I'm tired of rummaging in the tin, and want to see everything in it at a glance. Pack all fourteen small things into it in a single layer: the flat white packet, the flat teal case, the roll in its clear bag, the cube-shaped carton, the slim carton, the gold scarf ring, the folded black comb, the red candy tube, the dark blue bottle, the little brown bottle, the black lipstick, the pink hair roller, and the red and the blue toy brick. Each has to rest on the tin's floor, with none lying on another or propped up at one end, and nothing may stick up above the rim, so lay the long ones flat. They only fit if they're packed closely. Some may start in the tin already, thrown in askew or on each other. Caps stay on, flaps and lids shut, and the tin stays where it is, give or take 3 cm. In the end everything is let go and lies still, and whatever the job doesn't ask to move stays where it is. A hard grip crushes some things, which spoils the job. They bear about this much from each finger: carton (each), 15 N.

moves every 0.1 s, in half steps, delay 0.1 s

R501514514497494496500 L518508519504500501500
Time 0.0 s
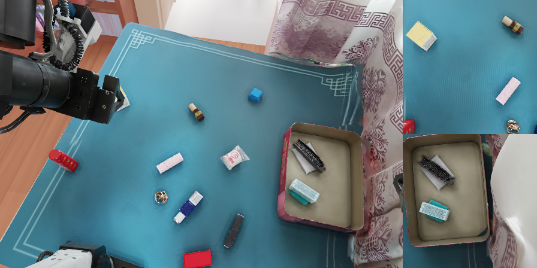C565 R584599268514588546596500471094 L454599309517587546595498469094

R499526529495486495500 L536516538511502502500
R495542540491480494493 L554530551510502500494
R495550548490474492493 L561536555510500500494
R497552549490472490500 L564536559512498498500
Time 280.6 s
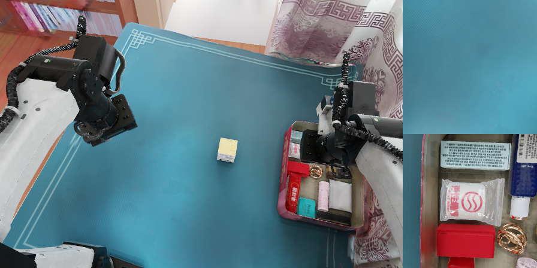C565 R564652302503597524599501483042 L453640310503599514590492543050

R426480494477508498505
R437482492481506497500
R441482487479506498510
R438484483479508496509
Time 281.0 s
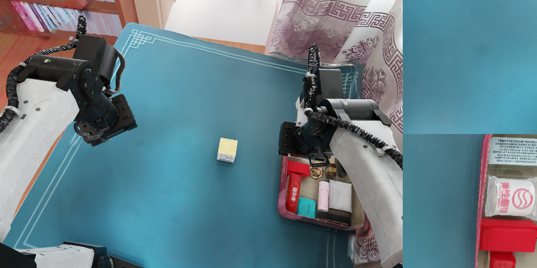C565 R552651304502598518599501484051 L453640310503599514590492543050

R427482490477508496505
R442484485481506496500
R442486483479506496510
R441486481477508496509
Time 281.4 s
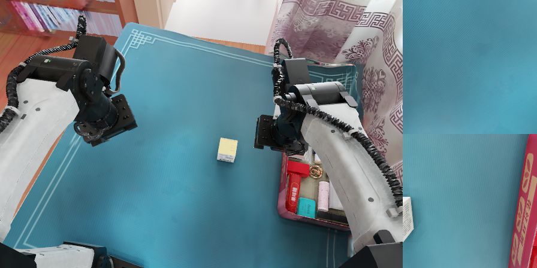C565 R541650306501599512599501484061 L453640310503599514590492543050

R427486490477506496500
R442488483479504498500
R443490478481504497500
R453492478481506497500
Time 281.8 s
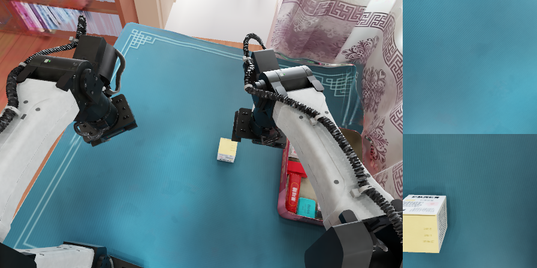C565 R530650309500600507599501484067 L453640310503599514590492543050

R453492487484506499500
R454494484484506499500
R461494479484504499500
R472494479485504499511
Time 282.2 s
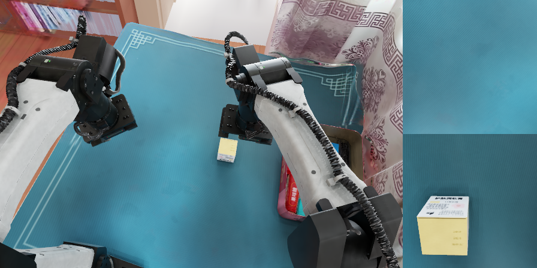C565 R523650311500600505599501483067 L453640310503599514590492543050

R480496479487504498511
R484498479489504498505
R482500481489502498500
R481500483491502498500
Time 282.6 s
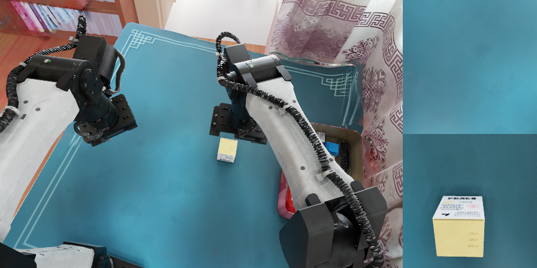C565 R520651312500600503598501482077 L453640310503599514590492543050

R481500485491502498500
R483498485491502498500
R487494484491502498500
R492492481491502498500
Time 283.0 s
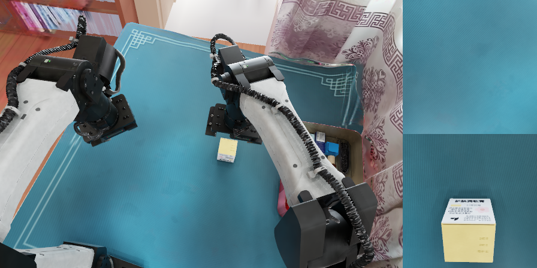C565 R518653313500600503598501482077 L453640310503599514590492543050

R494490479491502498500
R496490476491500498500
R496490476491500498500
R496490476491500498500
R496490480491500498500
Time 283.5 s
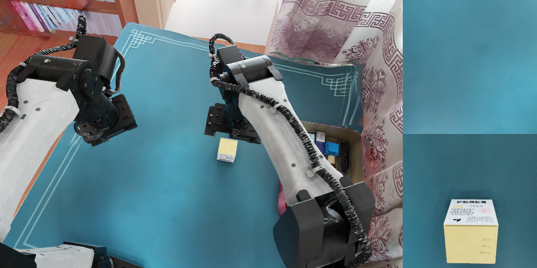C565 R518653313500600502598501482077 L453640310503599514590492543050

R499492484493502497500
R502498487
R504504491
R503504495
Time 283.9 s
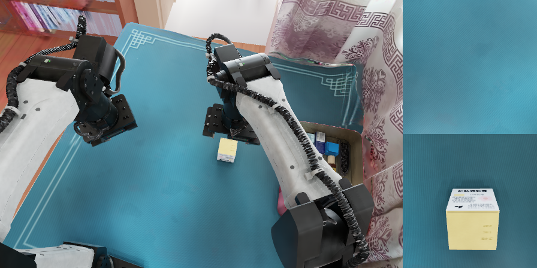C565 R517651311500600500598500481077 L453640310503599514590492543050

R502504498
hold
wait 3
R496524511504500501500
R492544520509500502500
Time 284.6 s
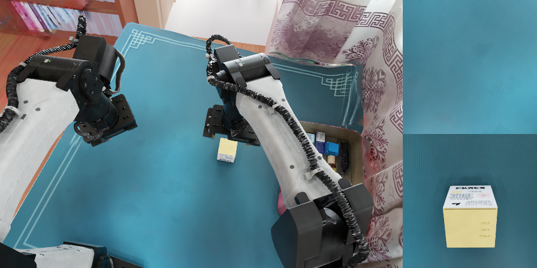C565 R517651310501600499598499481077 L453640310503599514590492543050

R492542522509500504500
R490540524511500504500
R491534526513500504500
R492538520511500504500
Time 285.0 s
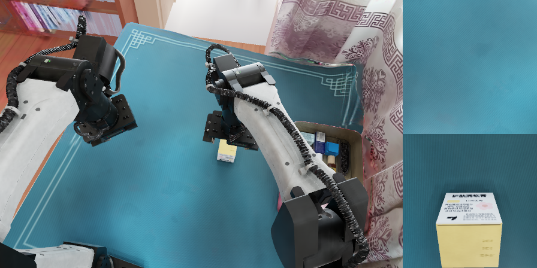C565 R517658310501600498598499481077 L453640310503599514590492543050

R493534518509500502500
R492520520511500504500
R494516520509498502500
R494518513507498503500
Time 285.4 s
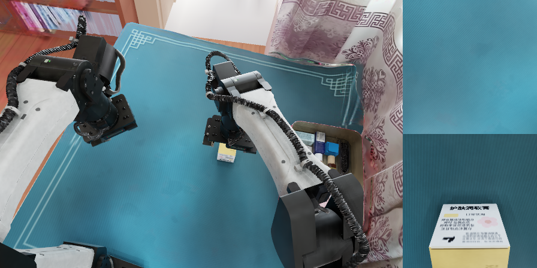C565 R517663310501600498598499481077 L453640310503599514590492543050

R496520509504498501500
R497524505
R499522504502498502500
R497520505
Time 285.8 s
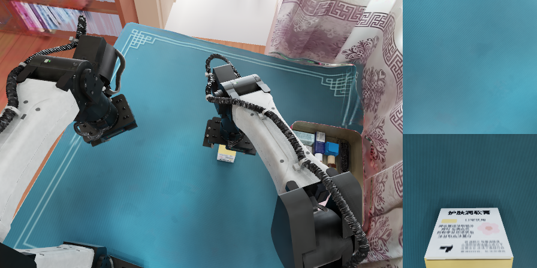C565 R517665309501600498598499481077 L453640310503599514590492543050

R496512509
R496510511
R496508511
R496506511
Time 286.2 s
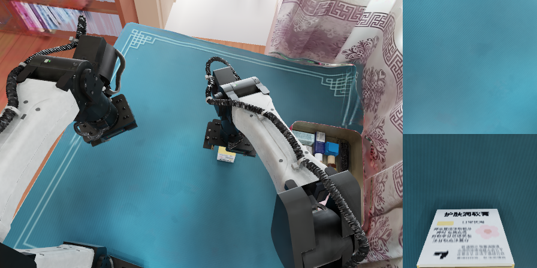C565 R517666309501600497598498481077 L453640310503599514590492543050

R498506509
R498504509
R497502507
R499500506
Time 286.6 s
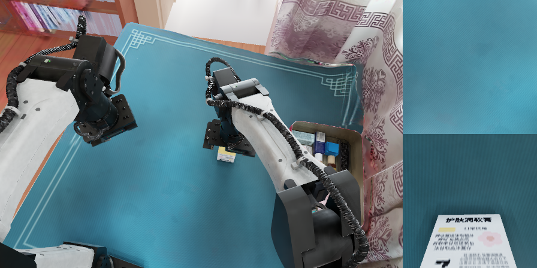C565 R517667310501600499598499481077 L453640310503599514590492543050

R498500502
hold
hold
hold
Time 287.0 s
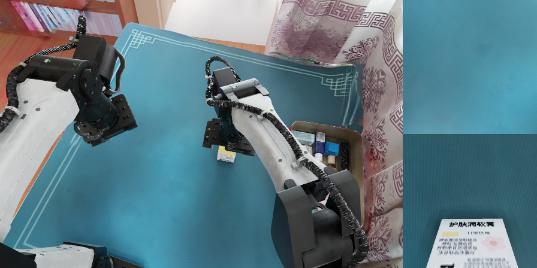C565 R517668310500600500598500481077 L453640310503599514590492543050

R502498498498500498495
R502498498498500498495
R500498498500500498495
R500498498498500500495
R500498498498500500495
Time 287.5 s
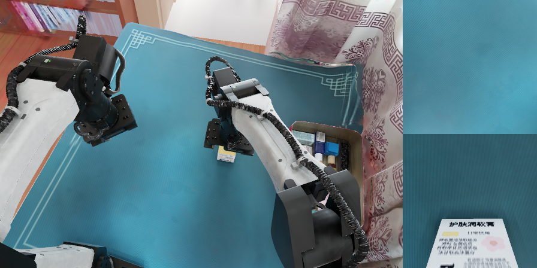C565 R517668310500600500598500481071 L453640310503599514590492543050

R500498498498500500495
R502498500500500498495
R502498500500500498495
R500496500500500500495
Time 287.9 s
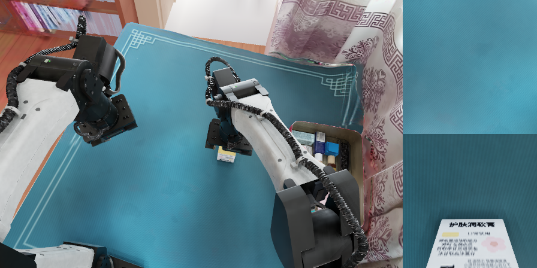C565 R517668310500600499598499481063 L453640310503599514590492543050

R500496498500500500495
R500496500500500500495
R500496500500500500495
R500496500500500500495
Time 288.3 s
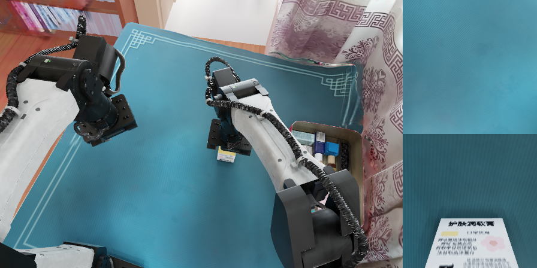C565 R517668310501600499598499481056 L453640310503599514590492543050

R500498500500500500495
R500500500500500500495
R500500500500500500495
R500500500500500500495
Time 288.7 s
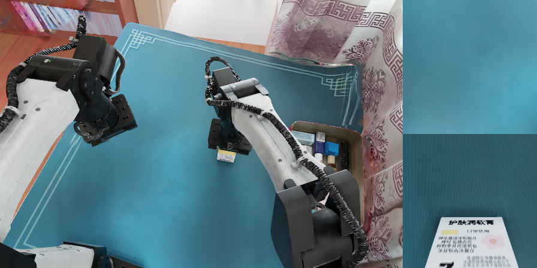C565 R517667310501600499598499481049 L453640310503599514590492543050

R500500500500500500495
hold
hold
hold
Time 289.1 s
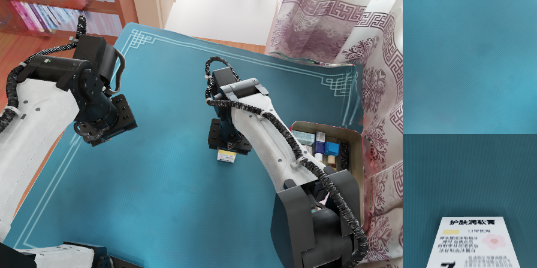C565 R517667310500600499598499481045 L453640310503599514590492543050

hold
R500478500
R500458498
R506428497
R511410492
R545400471
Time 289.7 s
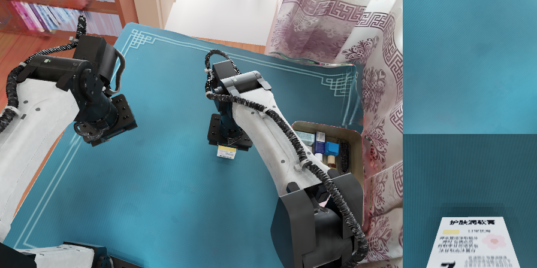C565 R517661311500600500598500481045 L453640310503599514590492543050

R576398451496502499500
R597414441
R608422445502504500500
R602438450
